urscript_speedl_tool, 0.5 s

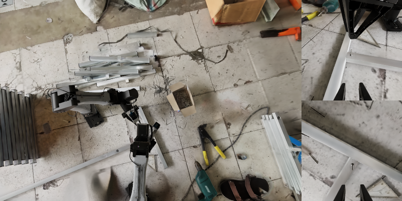R -13 1051 -11, 14 98 16, 79 -1 -61, 23. L -74 1072 79, 49 44 -75, -83 -1 -55, 21. Camera 1169, 0 98 19, 100 0 0

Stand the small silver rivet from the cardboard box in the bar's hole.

halt
